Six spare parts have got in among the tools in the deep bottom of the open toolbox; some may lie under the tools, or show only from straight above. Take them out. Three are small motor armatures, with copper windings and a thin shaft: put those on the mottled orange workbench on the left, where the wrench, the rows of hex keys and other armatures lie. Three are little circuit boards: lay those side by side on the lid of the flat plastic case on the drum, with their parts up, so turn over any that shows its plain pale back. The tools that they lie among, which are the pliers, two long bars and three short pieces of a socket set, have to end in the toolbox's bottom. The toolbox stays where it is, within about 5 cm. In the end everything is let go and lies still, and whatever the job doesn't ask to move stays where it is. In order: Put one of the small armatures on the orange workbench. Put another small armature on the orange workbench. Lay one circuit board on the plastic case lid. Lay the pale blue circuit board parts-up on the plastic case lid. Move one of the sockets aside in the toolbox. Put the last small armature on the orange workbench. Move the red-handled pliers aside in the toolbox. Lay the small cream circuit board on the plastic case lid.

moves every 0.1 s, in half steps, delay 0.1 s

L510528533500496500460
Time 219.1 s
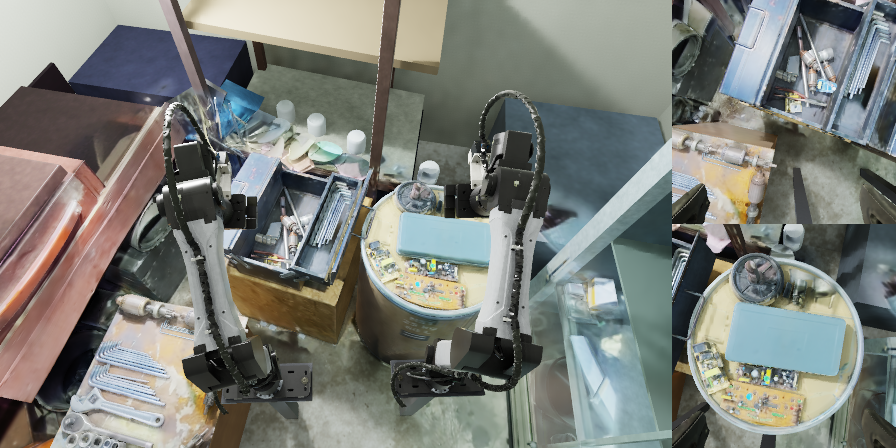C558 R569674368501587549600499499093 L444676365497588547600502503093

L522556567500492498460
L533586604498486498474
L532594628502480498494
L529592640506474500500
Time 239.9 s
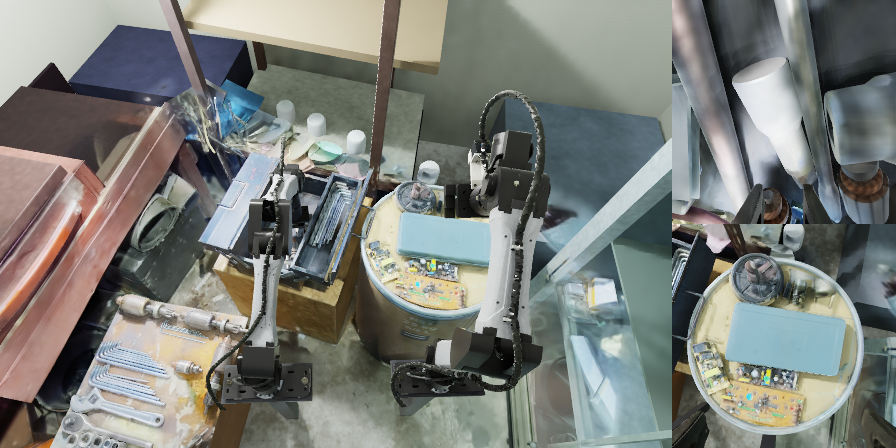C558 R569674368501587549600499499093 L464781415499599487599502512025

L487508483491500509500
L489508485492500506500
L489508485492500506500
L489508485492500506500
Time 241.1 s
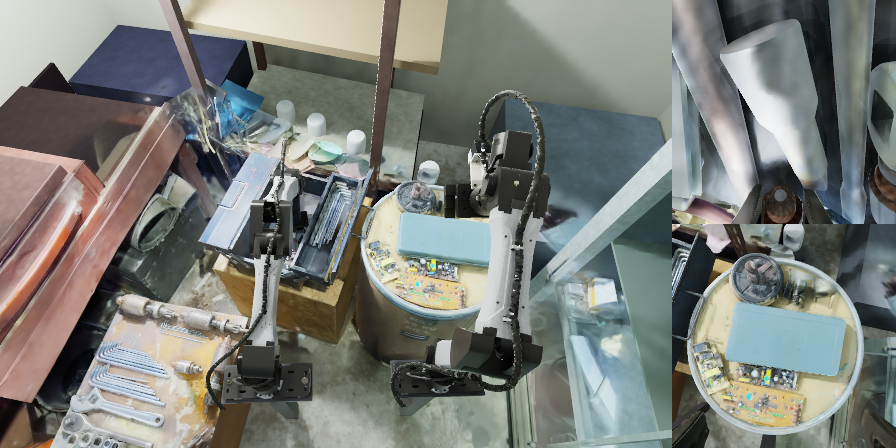C558 R569674368501587549600499499093 L463783410495598480599507512025

L501488512
L501488512
L503488512
L503488512
L503488512
L503488512
L503488512
L503488510
L501488510
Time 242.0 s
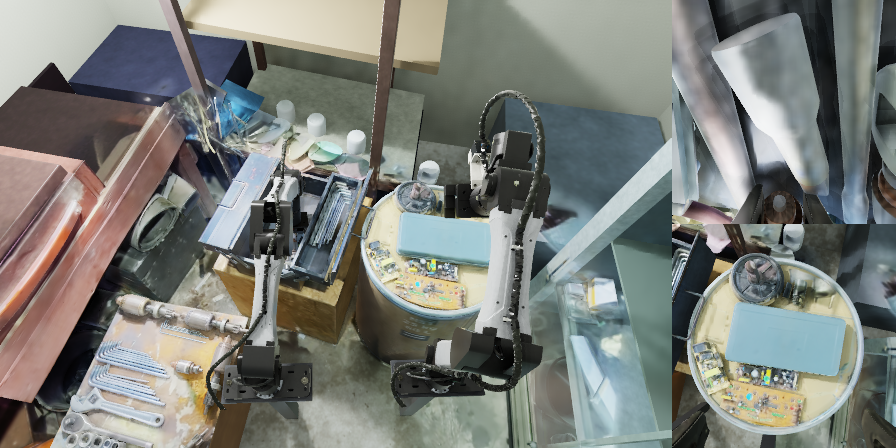C558 R569674368501587549600499499093 L463783411495598480599507512025

L501488508
L500490506
L502490504
L500494502
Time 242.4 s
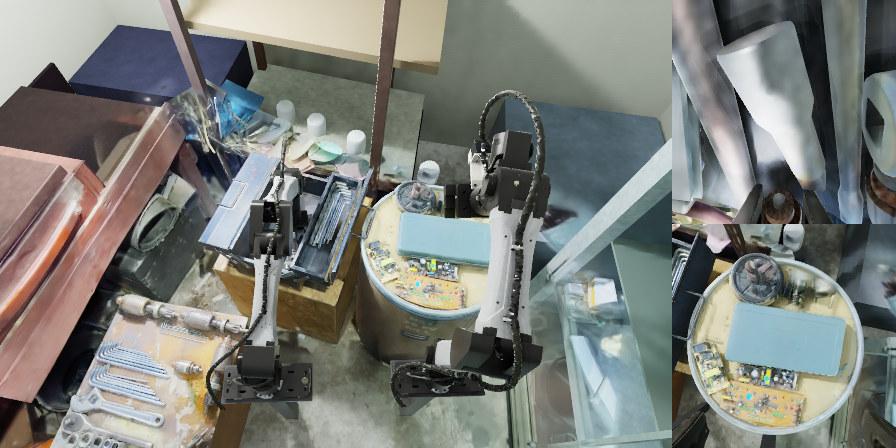C558 R569674368501587549600499499093 L463782412496598482599507512025

L500498498498500500492
L500502496498500500492
L500502496498502500486
L500502496498500500487
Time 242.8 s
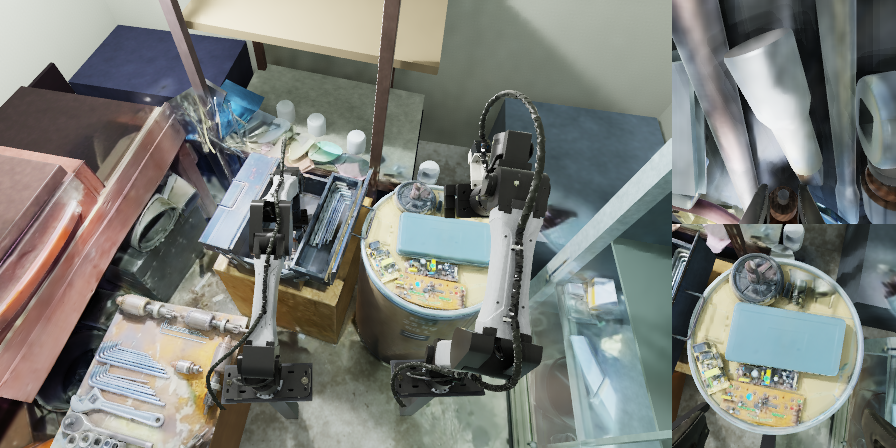C558 R569674368501587549600499499093 L463782412495598482599507512019

L500502496498500500488
L500502496498500500492
L500502496498500500492
L500502496498500500492
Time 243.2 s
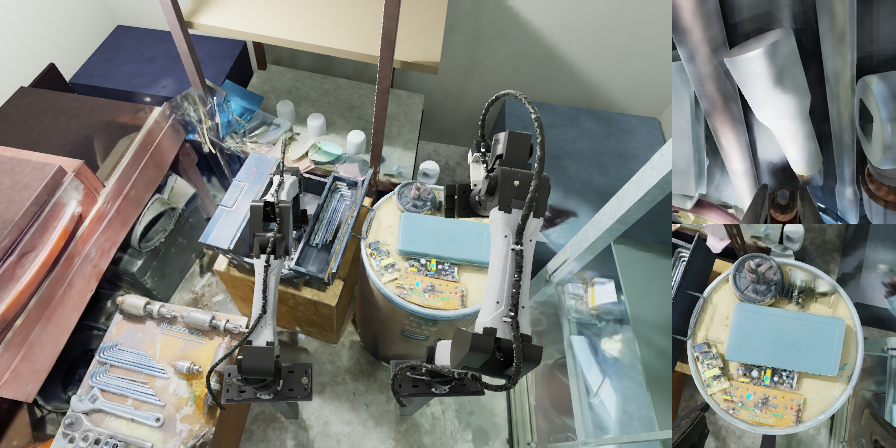C558 R569674368501587549600499499093 L463782412495598482599507512019

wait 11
L498490502
L497478508
L495468512
L492470506498498498490
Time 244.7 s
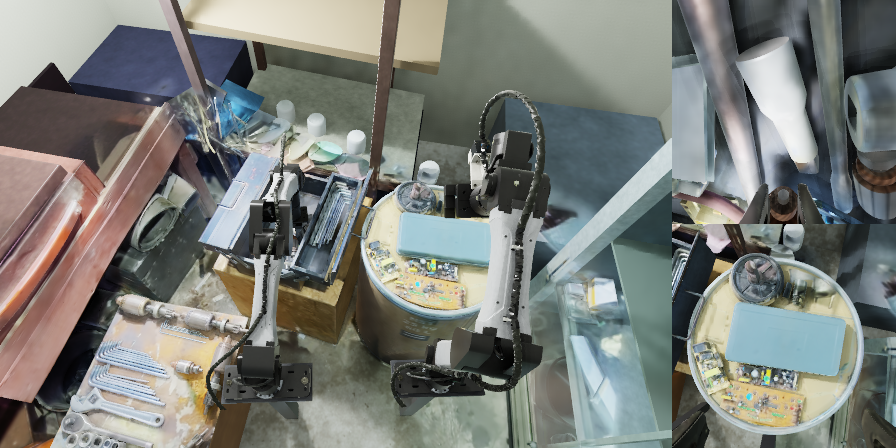C558 R569674368501587549600499499093 L463778414496599484599506512019

L490464495
L487454485494498498490
L485426485498500498490
L485398487502500500490
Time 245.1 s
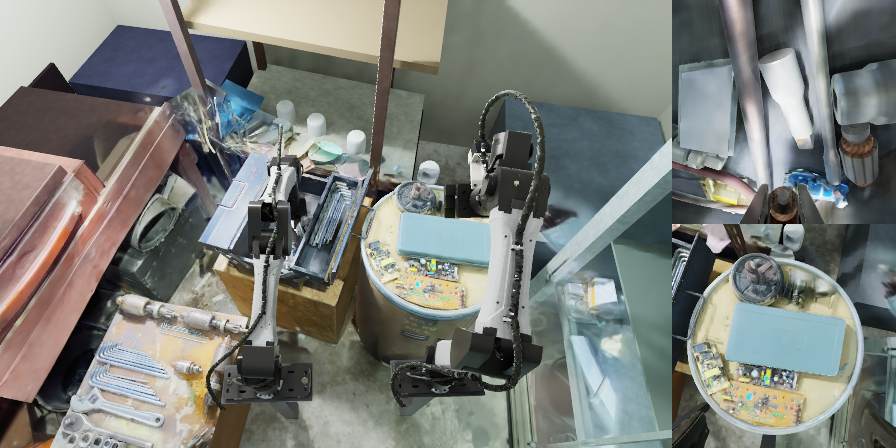C558 R569674368501587549600499499093 L462772415496598483599506513019

L488364493510502499490
L488342499516504499490
L488340495518504499490
L487352489518504499490
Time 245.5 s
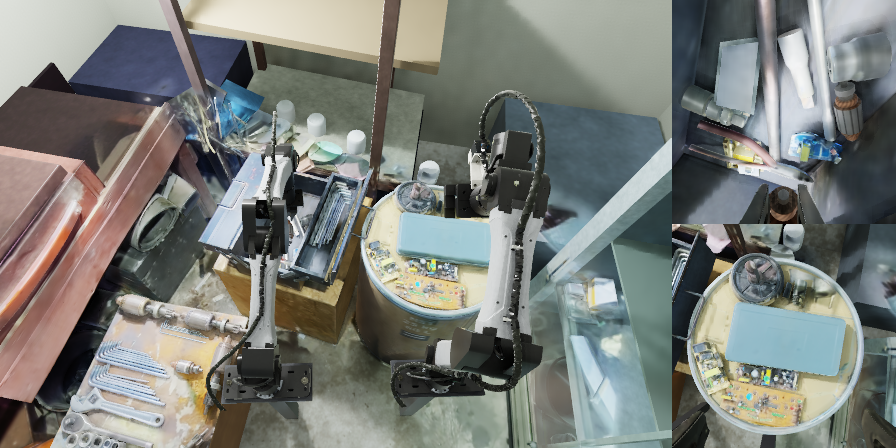C558 R569674368501587549600499499093 L461755415496599487599505513019

L487370485514502499490
L489380483514502499490
L491418489510502499490
L492446497510502499490
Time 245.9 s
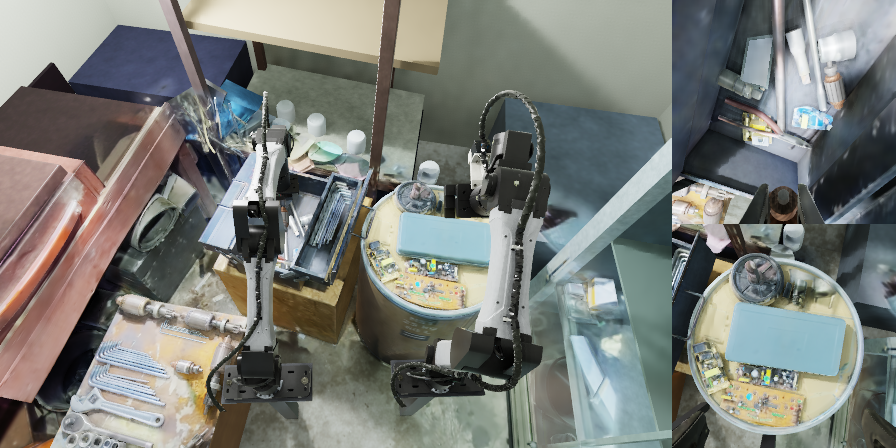C558 R569674368501587549600499499093 L460737413497600493599504512019

L494466504508502499490
L494474506508502499490
L495476508510502499490
L495478508510502499490
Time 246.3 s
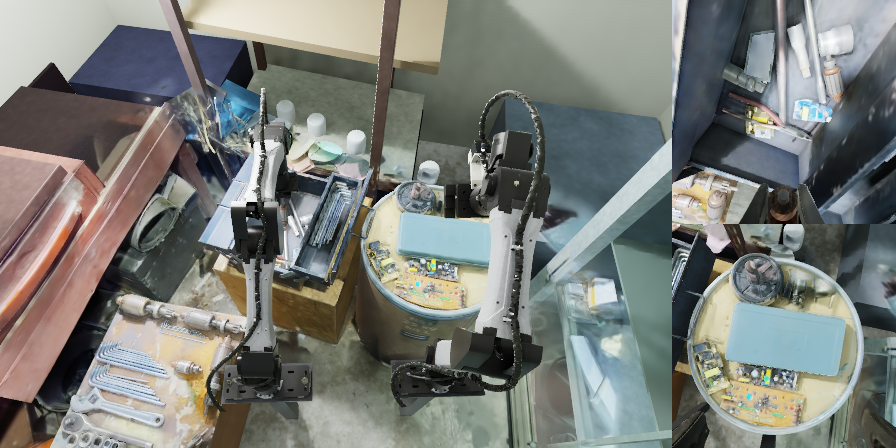C558 R569674368501587549600499499093 L460734411497600493599504512019

L495480508510500501490
L497482510508500501490
L499492508
L500502506
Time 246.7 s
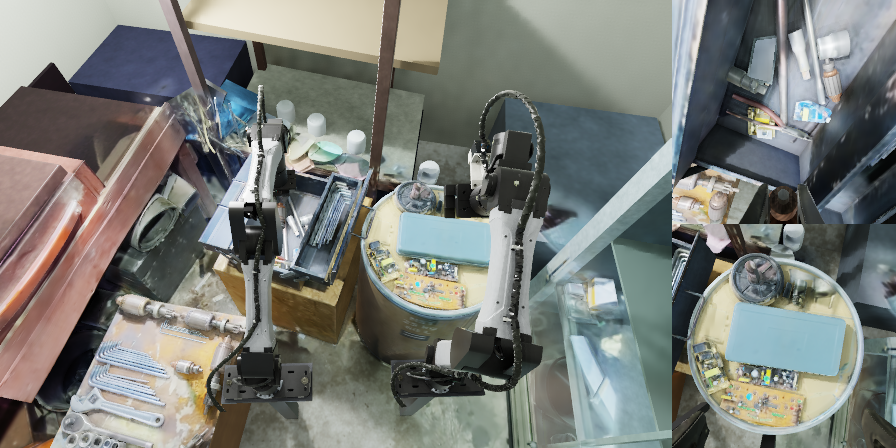C558 R569674368501587549600499499093 L459731412497600497599504512019

L500502506
L500502504
hold
hold
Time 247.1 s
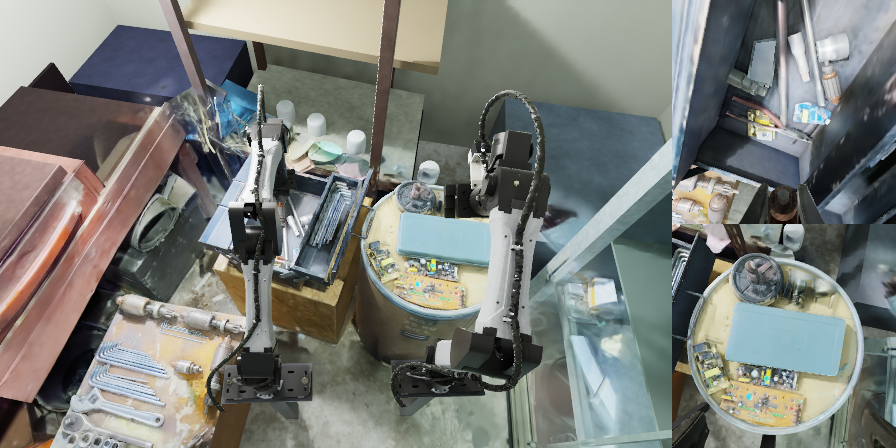C558 R569674368501587549600499499093 L459731412497600497599504512019

hold
hold
hold
L502506500
L502506498
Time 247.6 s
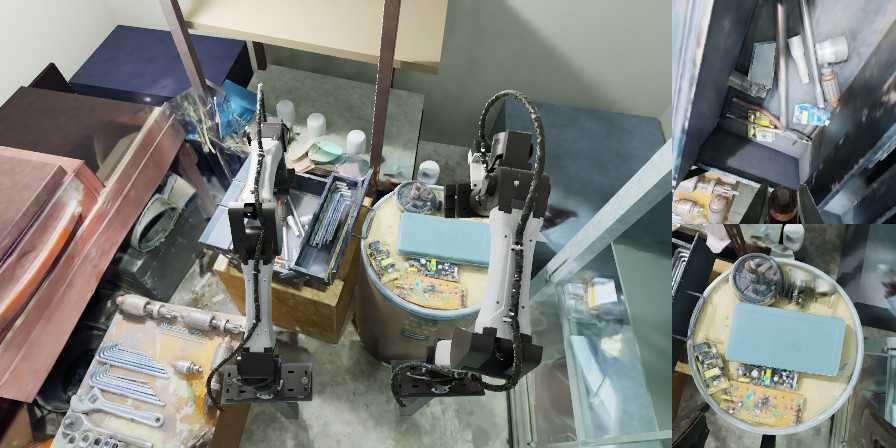C558 R569674368501587549600499499093 L459730413497600498599503512019

L500506498
L500506498
L500506498
L500506498
L500506498
L500506498
L476508461496486498490
L449510425496472496490
L421502389496456496490
L403474390508446495490
L401468398516440497490
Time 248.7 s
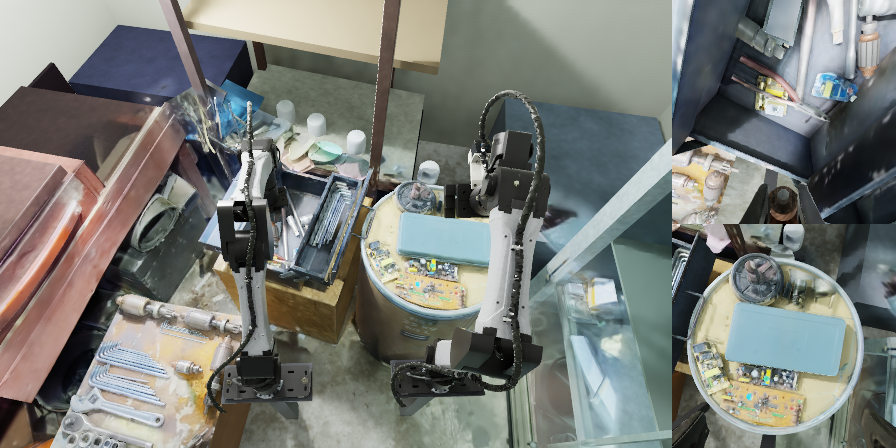C558 R569674368501587549600499499093 L451736397498599486597505524019

L407480396514442497490
L411504393508442495490
L411520391504444496490
L407534394504444494490
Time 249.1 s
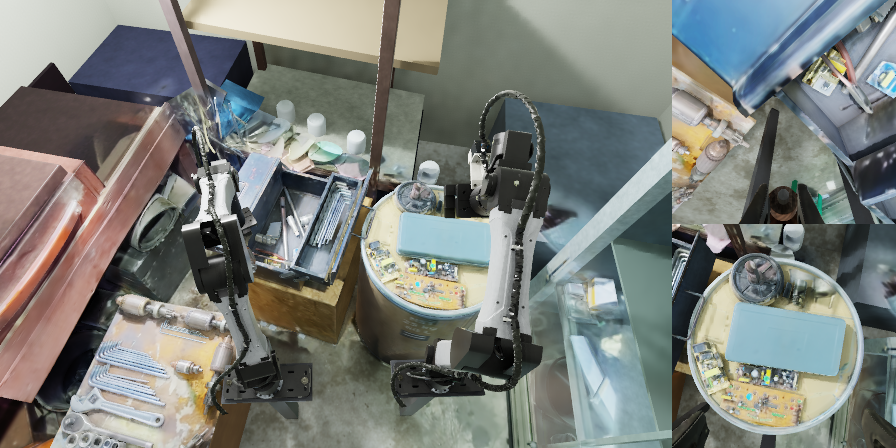C558 R569674368501587549600499499093 L431735374503599488583504556019

L407540396504446494490
L406550404506450496490
L406558408506452496490
L406562412508454495490
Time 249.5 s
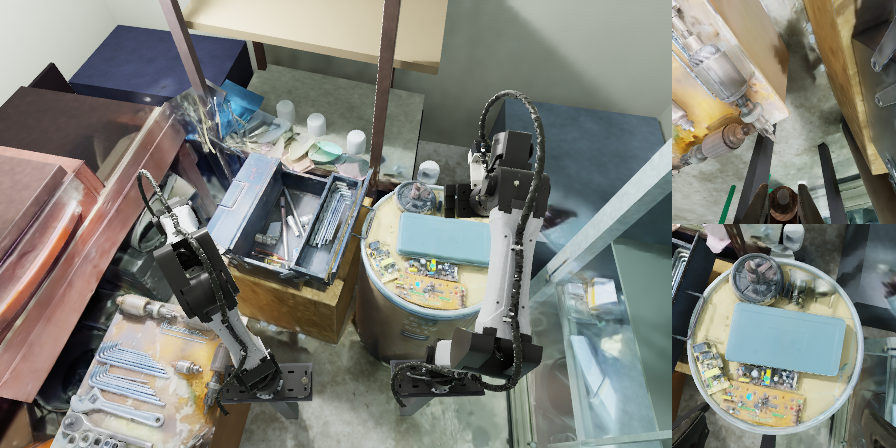C558 R569674368501587549600499499093 L414744355509599488562504579019

L404566412508456495490
L404572410506458494490
L406582408501460492490
L418600413499464490490
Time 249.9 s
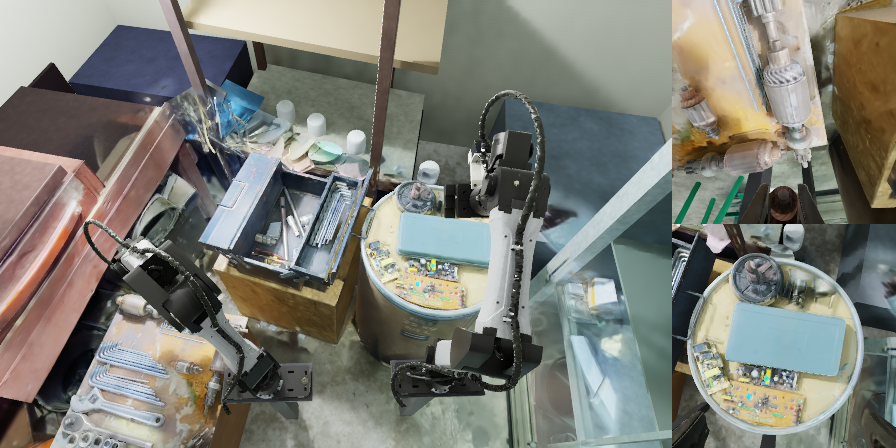C558 R569674368501587549600499499093 L398752341511599493540502592019

L427610418501468490490
L449610447504480494490
L464604472504490498490
L482582495
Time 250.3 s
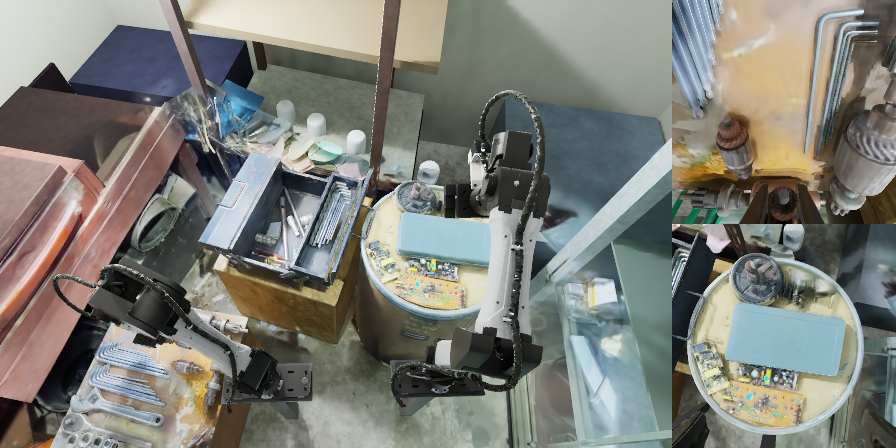C558 R569674368501587549600499499093 L386771325518598494521502598019

L492566506
L496552504
L502546502
L508534499
